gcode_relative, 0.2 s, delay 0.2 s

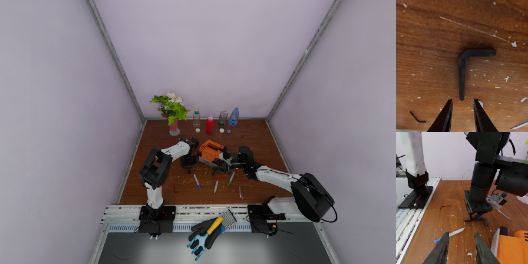R 216 -13 183, 3 97 -22, 100 -4 0, 34. L 262 139 40, -10 -2 -99, 18 -98 1, 28. Camera -116 87 895, 63 -1 -78, -1 -100 1

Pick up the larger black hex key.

T1 G91 G1 X0.0 Y0.0 Z0.0 A0.0 B0.0 C0.0 S32.4
T2 G91 G1 X-1.2 Y1.1 Z-4.2 A-0.1 B0.8 C0.0 S27.4
